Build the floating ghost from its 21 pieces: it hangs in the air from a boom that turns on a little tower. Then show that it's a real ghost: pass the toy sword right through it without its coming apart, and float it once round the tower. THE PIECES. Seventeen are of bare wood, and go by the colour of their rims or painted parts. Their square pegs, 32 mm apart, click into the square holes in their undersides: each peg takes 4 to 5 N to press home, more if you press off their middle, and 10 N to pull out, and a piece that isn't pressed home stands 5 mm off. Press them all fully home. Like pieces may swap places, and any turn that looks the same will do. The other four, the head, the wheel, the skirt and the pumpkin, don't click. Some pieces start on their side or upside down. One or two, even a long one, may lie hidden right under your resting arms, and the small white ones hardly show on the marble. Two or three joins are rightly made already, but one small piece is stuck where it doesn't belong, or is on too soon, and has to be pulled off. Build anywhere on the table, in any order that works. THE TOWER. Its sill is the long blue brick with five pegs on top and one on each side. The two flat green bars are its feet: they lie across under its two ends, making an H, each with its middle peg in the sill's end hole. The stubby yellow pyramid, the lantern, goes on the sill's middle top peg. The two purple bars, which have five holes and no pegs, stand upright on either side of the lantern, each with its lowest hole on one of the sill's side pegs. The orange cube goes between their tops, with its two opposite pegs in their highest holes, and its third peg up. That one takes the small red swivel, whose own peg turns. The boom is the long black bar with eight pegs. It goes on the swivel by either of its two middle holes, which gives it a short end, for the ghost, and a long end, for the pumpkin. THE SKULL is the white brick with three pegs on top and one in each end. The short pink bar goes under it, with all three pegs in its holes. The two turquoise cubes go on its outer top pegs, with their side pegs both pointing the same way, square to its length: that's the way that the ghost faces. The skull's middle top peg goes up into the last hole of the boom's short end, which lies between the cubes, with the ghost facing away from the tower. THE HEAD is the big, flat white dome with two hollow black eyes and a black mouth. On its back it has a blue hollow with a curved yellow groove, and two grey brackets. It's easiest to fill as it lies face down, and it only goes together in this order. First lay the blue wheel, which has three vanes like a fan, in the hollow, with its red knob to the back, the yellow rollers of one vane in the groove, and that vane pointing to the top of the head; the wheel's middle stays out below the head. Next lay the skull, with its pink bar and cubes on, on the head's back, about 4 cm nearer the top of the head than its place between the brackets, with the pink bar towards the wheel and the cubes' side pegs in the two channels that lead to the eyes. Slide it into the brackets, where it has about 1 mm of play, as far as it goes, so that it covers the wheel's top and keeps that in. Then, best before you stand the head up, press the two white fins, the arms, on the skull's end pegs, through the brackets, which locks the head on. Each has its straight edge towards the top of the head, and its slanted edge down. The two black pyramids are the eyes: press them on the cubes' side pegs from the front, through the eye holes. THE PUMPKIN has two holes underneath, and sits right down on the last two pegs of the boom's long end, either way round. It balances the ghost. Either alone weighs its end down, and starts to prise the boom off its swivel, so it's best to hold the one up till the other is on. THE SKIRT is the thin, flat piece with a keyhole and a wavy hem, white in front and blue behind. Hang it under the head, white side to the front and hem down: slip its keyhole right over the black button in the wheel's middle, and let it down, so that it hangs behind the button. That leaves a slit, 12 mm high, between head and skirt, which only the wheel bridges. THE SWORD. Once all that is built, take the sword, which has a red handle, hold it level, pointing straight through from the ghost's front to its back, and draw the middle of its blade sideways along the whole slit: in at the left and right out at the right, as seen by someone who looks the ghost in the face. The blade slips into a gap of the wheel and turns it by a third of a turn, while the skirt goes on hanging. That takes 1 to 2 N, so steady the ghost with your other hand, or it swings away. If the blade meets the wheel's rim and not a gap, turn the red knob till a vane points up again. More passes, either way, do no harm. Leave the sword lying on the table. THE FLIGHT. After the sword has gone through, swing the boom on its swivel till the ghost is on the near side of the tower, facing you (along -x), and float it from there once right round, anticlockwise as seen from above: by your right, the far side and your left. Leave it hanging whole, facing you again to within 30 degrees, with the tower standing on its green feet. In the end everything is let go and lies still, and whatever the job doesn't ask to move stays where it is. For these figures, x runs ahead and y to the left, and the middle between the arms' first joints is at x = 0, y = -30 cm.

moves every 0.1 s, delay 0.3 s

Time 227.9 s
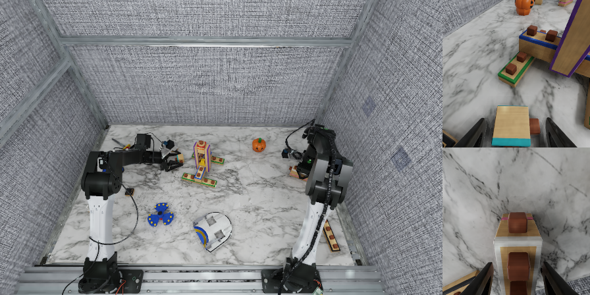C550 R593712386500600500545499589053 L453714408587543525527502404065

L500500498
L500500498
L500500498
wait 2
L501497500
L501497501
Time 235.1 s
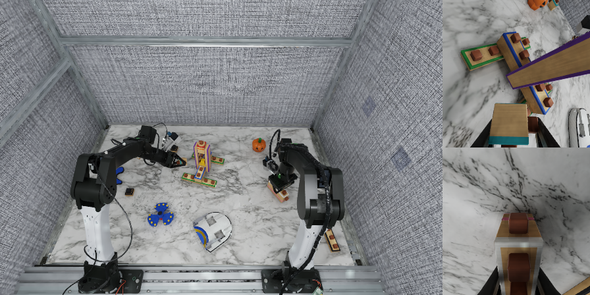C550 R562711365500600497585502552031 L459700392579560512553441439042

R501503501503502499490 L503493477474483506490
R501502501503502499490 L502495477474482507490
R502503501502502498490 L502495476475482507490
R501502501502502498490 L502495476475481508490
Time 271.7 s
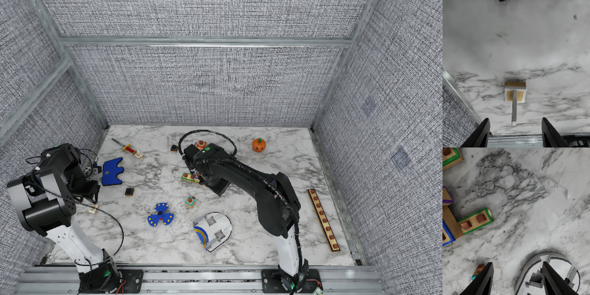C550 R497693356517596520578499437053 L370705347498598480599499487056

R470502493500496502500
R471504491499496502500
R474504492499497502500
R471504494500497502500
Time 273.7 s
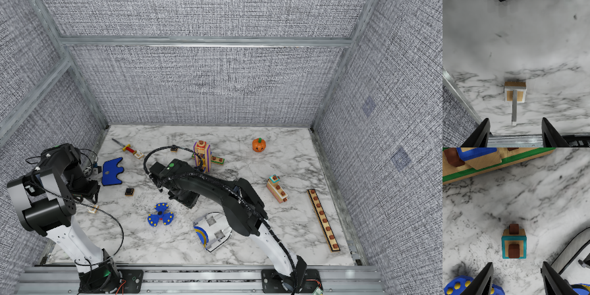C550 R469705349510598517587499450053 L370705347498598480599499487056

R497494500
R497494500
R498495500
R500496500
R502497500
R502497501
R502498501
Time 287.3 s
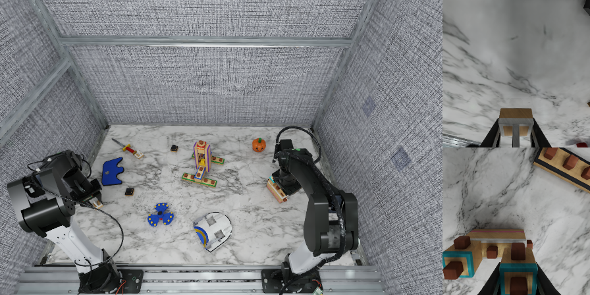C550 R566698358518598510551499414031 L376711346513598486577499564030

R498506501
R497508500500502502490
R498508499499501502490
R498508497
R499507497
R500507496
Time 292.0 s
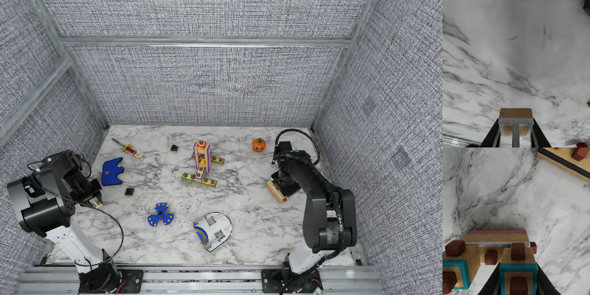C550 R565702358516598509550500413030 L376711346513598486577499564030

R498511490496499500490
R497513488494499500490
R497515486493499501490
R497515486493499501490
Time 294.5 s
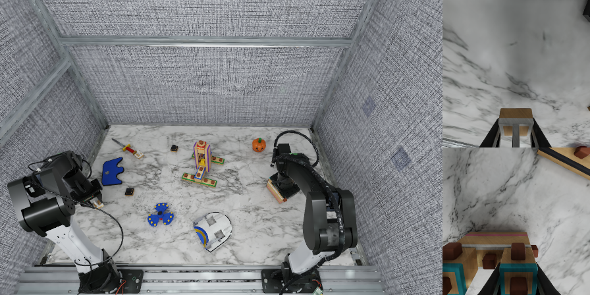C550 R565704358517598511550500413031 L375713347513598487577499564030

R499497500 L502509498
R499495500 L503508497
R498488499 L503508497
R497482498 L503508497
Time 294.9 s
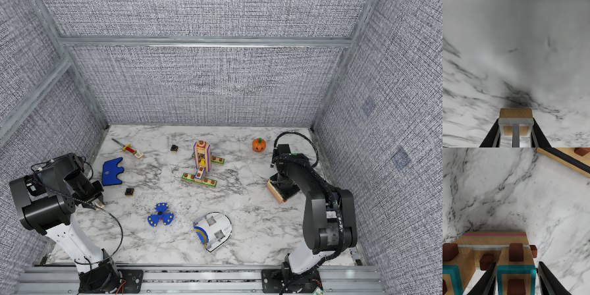C550 R564704357517598510550500413044 L375715347513598487577498564030

R496477499 L503508497
R496475501 L503508497
R497477501 L503508497
R496478500 L503507497
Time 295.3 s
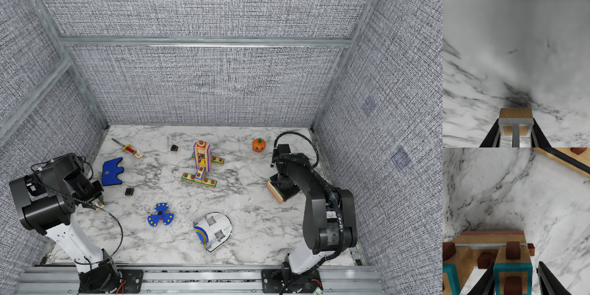C550 R565703356517598508549498413044 L375715347513598487577498564030

R496478500 L502505498
R496477501503499500500 L500502499
R496476501504499500500
R496477501504499500500
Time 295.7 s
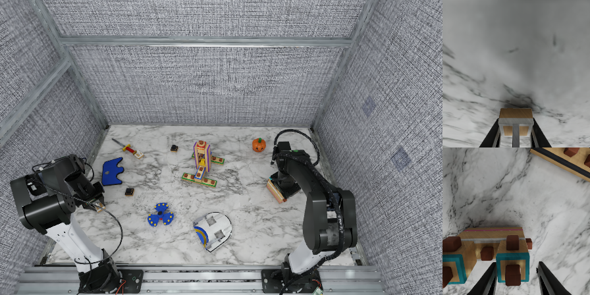C550 R564701356517598507549497413044 L376717346513598486577499564030

R497480501503499500500
R497483502503499500500
R498485503503499500500
R498486503503499500500
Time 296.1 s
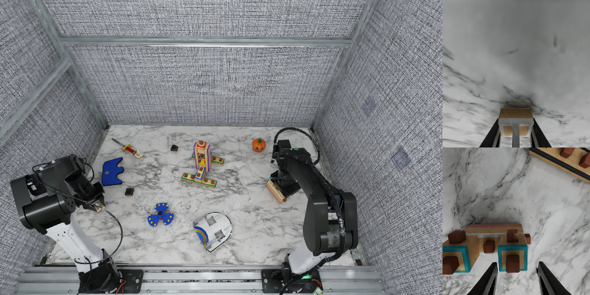C550 R564698356517598507549497413044 L376717346513598486577499564030

R498486503504499500500
R497487503504499500500
R498487503504499500500
R498487503504499500500
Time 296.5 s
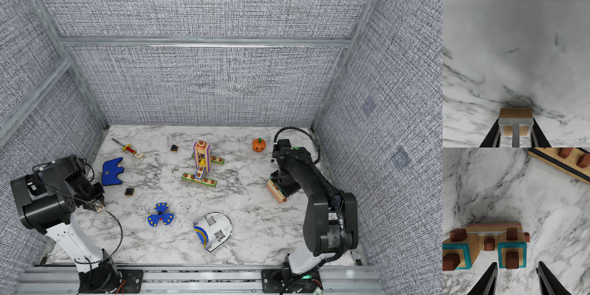C550 R564697355517598507549497413044 L376717346513598486577499564030

R498487503504499500500
R497487503504499500500
R497487503504499500500
R498488503503499500500
R498490503
R499490503
R499491503
R499491502
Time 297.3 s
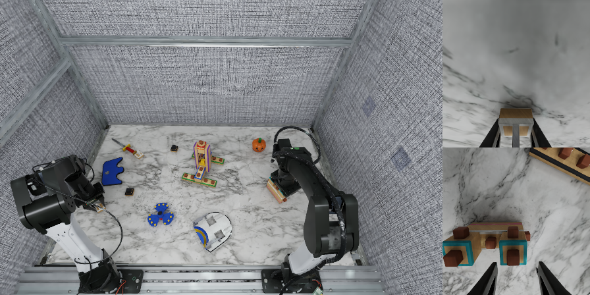C550 R563696356517598508549498413044 L376717346513598486577499564030

R499491503
R499491503
R499491503
R499492502
R499492502
R499492502
R499492502
R499492502
R499492502
R499493502
R499496501
hold
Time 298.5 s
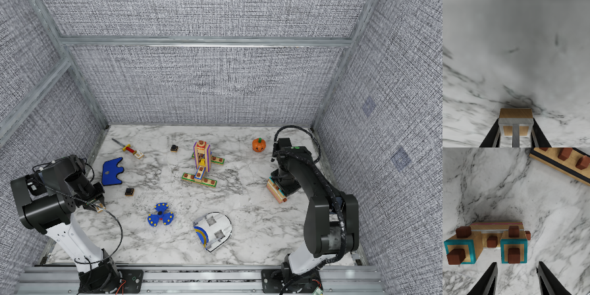C550 R563695356517598508549499413044 L376717346513598486577499564030

hold
hold
L500500500500500500515
L500500500500500500515
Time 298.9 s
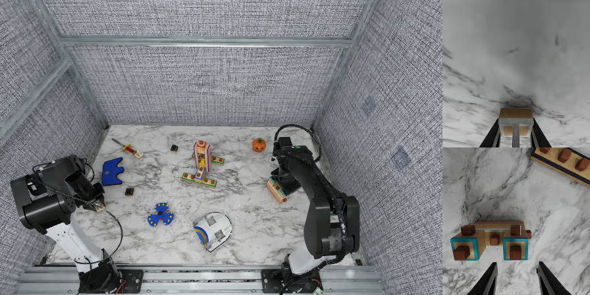C550 R563694356517598509549500413044 L376717346513598486577499564030

L500500500500500500513
hold
hold
hold
hold
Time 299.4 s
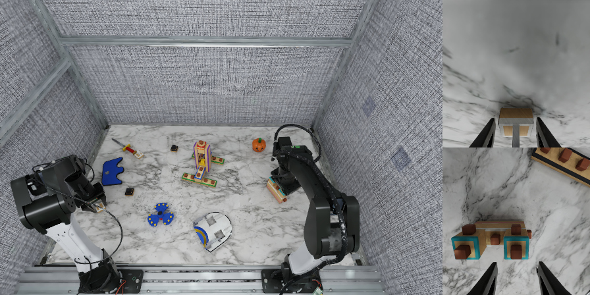C550 R563694356517598510550500413044 L376717346513598486577499564044

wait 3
L499495501
L499490502
L498476505
L496461508500500501500
L499446516501500505510
L505439518501499507510
L514436523501499512505
L518434527502498516500
L519438533505496519500
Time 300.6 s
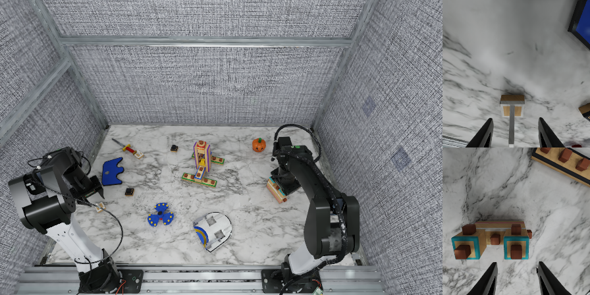C550 R563694356517598510550500413044 L375708351512598488576499565051

L517444536506494521500
L513459534507492521500
L509474533506491520500
L506485529505491518500
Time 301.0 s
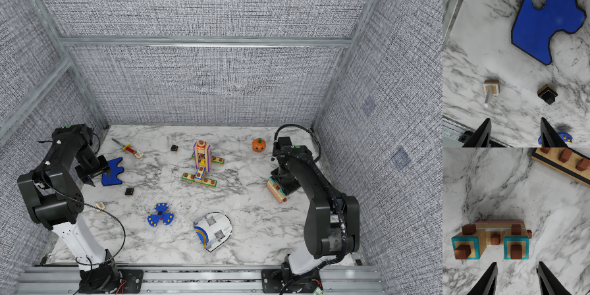C550 R563694356517598510550500413044 L383690364499600494577505563053

L505491533508491517500
L506493537511491518500
L505494536512492517500
L506500541515493516500
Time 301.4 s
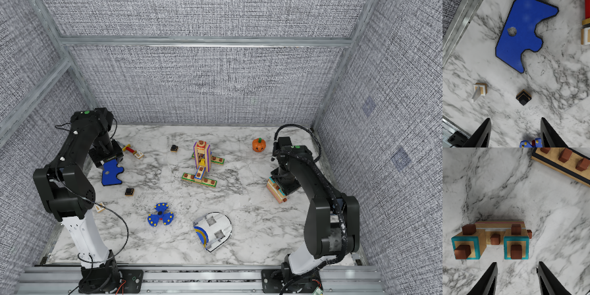C550 R563694356517598510550500413044 L390682376483599501574512567053

L505505543517493515500
L504507545519493515500
L503513545519493514500
L504518543519493513500
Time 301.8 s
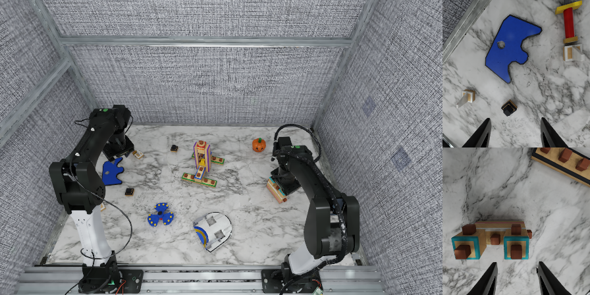C550 R563694356517598510550500413044 L396684385471595507569516571053

L504522543519493512500
L503524541519493510500
L502521538518494509500
L500517533516495508500
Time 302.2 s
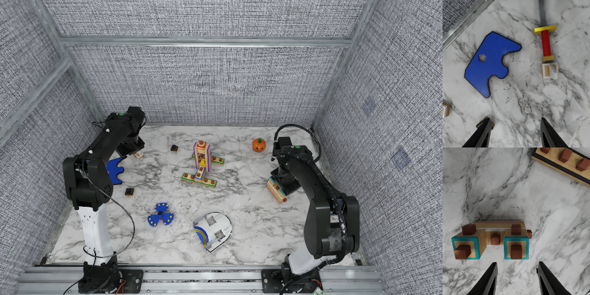C550 R563694356517598510550500413044 L400690396462591518564512576053

L498508527514496507500
L497505523512496507500
L496504519511497506500
L496506516509497506500
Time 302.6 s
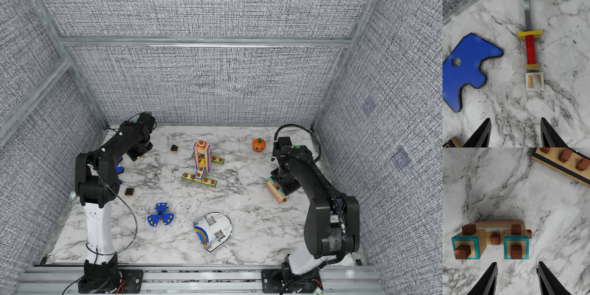C550 R563694356517598510550500413044 L403700404457586526561506579053

L496506514507498505500
L496505513507498505500
L496502511506498505500
L496501510506498505500
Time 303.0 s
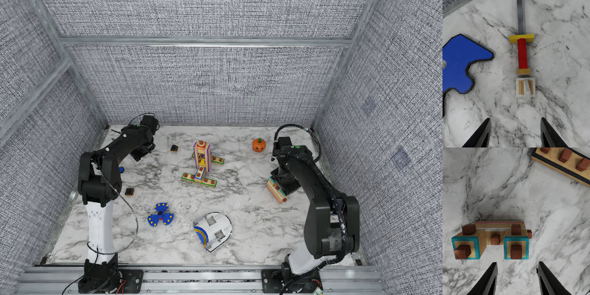C550 R563694356517598510550500413044 L404703407455584531559502580053

L496501511506498505500
L496503511506498505500
L495502509505498505500
L495500507504499505500
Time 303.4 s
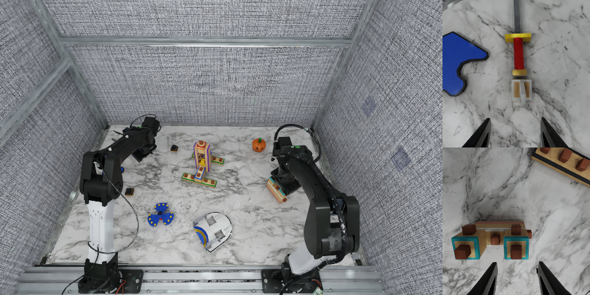C550 R563694356517598510550500413044 L404706409454583533559500581053

L495497506504499505500
L495495506504499505500
L495494506504499505500
L494494506503499505500
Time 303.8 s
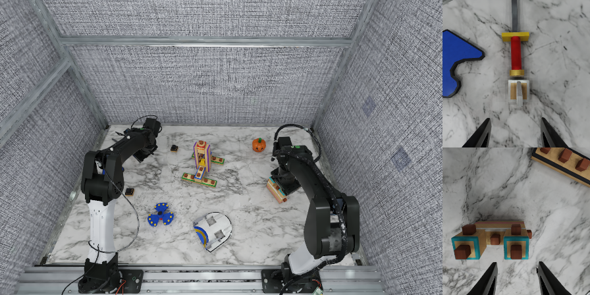C550 R563694356517598510550500413044 L404708410454582534558499581053

L494494506503499505500
L494495505503499505500
L494494506503499505500
L494495505503499505500
L494495505503499505500
L494494505503499505500
L494494505503499505500
L494494505503499505500
L494495505503499505500
L494494505503499505500
L495495505503499504500
L496496505503499504500
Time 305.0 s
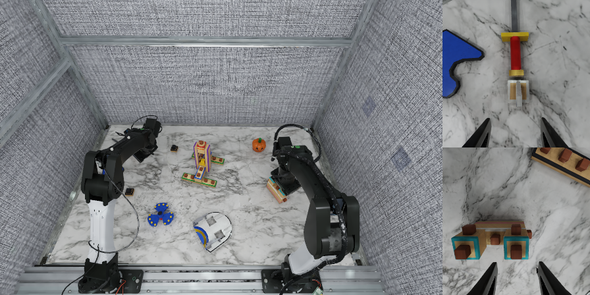C550 R563694356517598510550500413044 L404708410454582534558499581053

L497496505503499503500
L497496505502500503500
L497497504502500503500
L497497504502500503500
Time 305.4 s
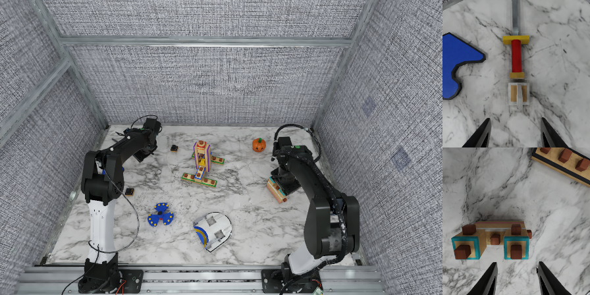C550 R563694356517598510550500413044 L404707410452581535558499581053

L497497504502499503500
L497497504502499503500
L497497504502499503500
L497496504502500503500
L497496504502500503500
L497496504502500503500
L495500507502499503500
L492505509502499503500
L489511511502500503500
L488511513502500502500
L487508514503500502500
L487504511503500502500
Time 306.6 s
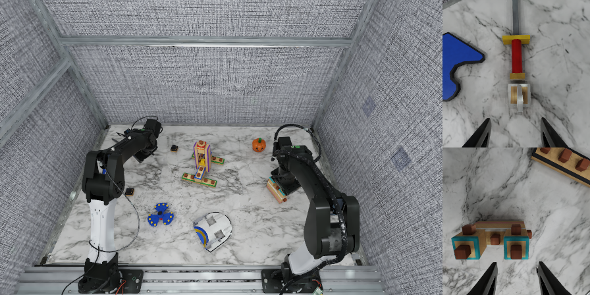C550 R563694356517598510550500413044 L404709411451581534558500582053

L489502511503500502500
L491501510503500501500
L490503509
L489504509
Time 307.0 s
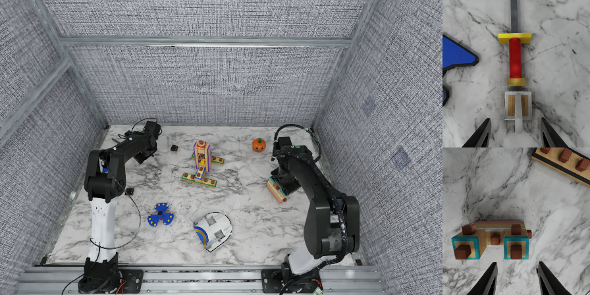C550 R563694356517598510550500413044 L401713413451580534558500582053

L490503508
L491502509
L492501509
L493499509
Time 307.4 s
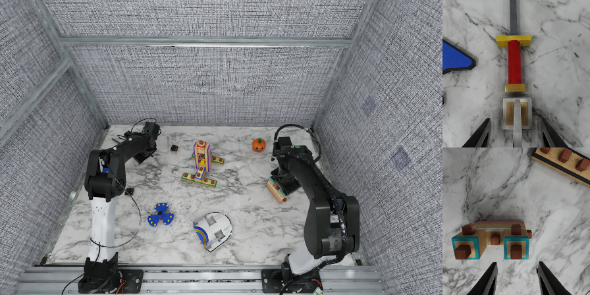C550 R563694356517598510550500413044 L400715414451580534558500582053

L494498508
L495497507
L496496507
L496496507
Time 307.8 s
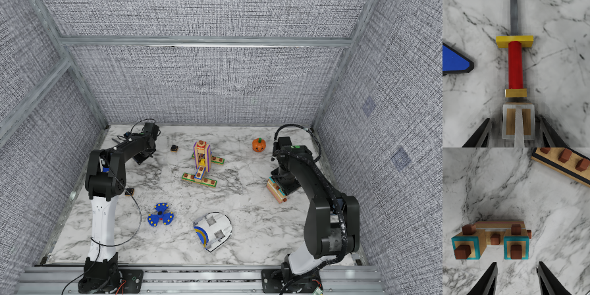C550 R563694356517598510550500413044 L399717414450580534558501582053

L495496507
L496496507
L495496507
L496496507
L496496507
L495496507
L496496507
L495496507
L496496507
L496496507
L495496507
L496496507
L496496507
L495496507
L495496507
L496496507
L496496507
L496496507
L495496507
L495496507
L495496505502500502500
L494496503
L494496504502500503500
L493495505502500503500
L495496504
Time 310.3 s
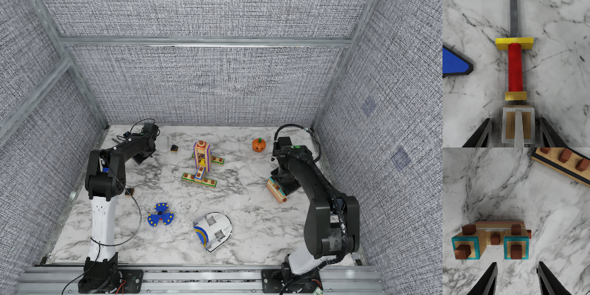C550 R563694356517598510550500413044 L398717415450579535558500582053

L498498502501500501500
L498498502
L498498502
L498498502
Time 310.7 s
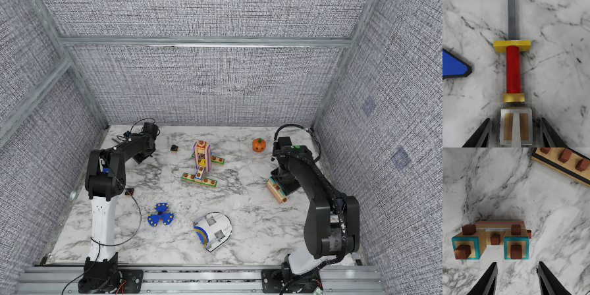C550 R563694356517598510550500413044 L398717415450579536558500581053

L498498502
L498498502
L498498502
L498498502
L498498502
L498499501
L498499501
L498499501
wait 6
L500499500500500500460
L500499501501500500460
L500499501501500500467
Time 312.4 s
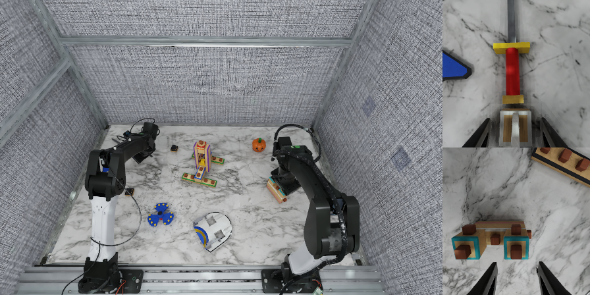C550 R563694356517598510550500413044 L398716416450578536558500581053

L500499500500500500471
L500499500500500500471
L500499499500500500471
L500499499
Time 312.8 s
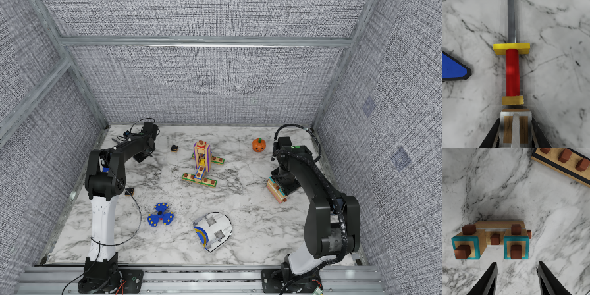C550 R563694356517598510550500413044 L398716416450578537558500581030

L500499500
L500499499
L500500499
R501499500501497500500 L500493499
R501497500501493501500 L500487499
R502493499503486501500 L505475492500502500490
R503491498503481501500 L510464485500503500490
R502494498502484502500 L510463484500503500490
R501498499502484502500 L517458477502505500490
R499501499501483502500 L525460472502507499490
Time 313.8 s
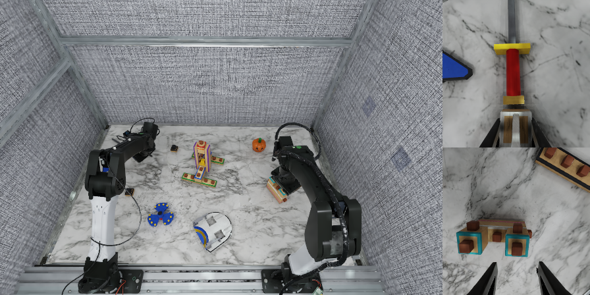C550 R563691356517598513556501417044 L398716415449579536558501581030

R499500499502481502500 L531464465501509499490
R499500501502485502500 L525470476502508499490
R499499502503485501500 L525473476502508499490
R498500502503484501500 L528476475501508499490
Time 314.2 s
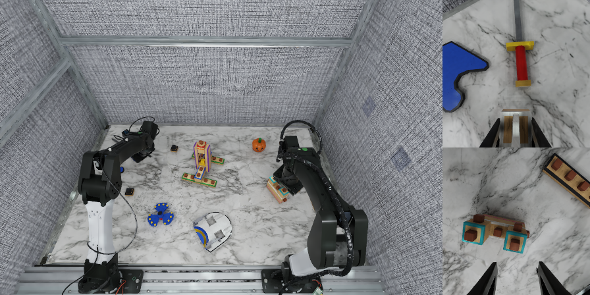C550 R564688355514597518568503427044 L401708409451579537562501579030

R499499502504483501500 L532476469501509499490
R499499502504486501500 L528476475502508498490
R499499503504486501500 L530476474502508498490
R498499503504484501500 L531478473501508498490
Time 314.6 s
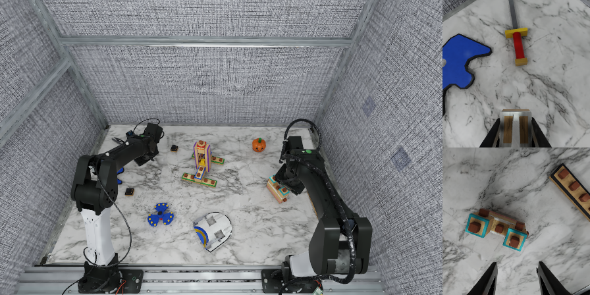C550 R565686355512597522578505438044 L409703402453579541568502574030

R499498503505483500500 L534480468500509499490
R498499503505486501500 L528483473500507499490
R498498504505485500500 L530484473501508498490
R498498505505484500500 L530485472501507498490
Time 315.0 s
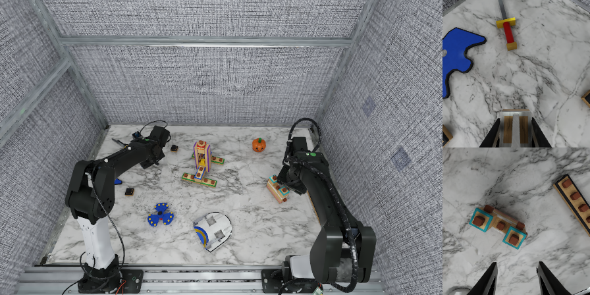C550 R565684354510596527586505449044 L419698396458578546574501567030

R498498505506483499500 L534485468500508498490
R498499505505486500500 L528485474501506498490
R498498505506486499500 L529487475501507499490
R498498506506485498500 L530490474500507499490
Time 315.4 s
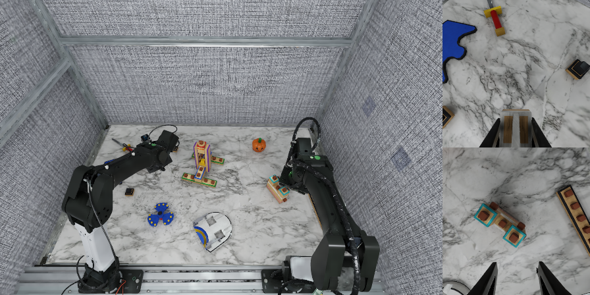C550 R566682354508595532592506461044 L429696389462579549581501559030

R498497506507483498500 L533490471500507499490
R498498506506486499500 L527490475500506499490
R499497507506486499500 L528490476501506499490
R498497507507485498500 L530491477501506499490
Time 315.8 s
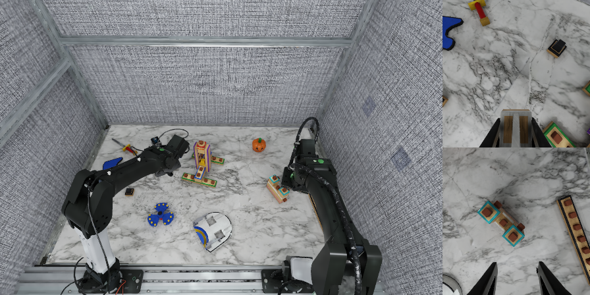C550 R566680353506593536596504474044 L440694384468579552586501551030

R498497507507484498500 L534492476501507498490
R497498507506487498500 L528492480501506498490
R497499508506490499500 L530493483501506498490
R497501508505491500500 L533495485500506498490
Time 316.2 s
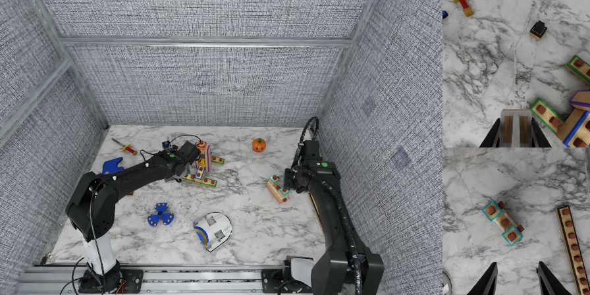C550 R567678353505591540599501486044 L451694379472579555590502543030

R497501507505492500500 L539497485500508498490
R498500507504494501500 L533500487500506499490
R498501508504495502500 L532505487499506500490
R498502508503497502500 L534506489499506500490
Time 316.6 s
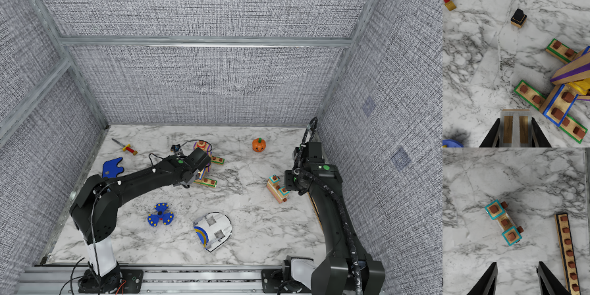C550 R567677353504590543600498495044 L462693374478579558594500535031

R497502508503498502500 L540506490500508499490
R497502508503498503500 L532504490500506499490
R497502508503498503500 L534505490500507499490
R497502508503498503500 L537505493500507499490
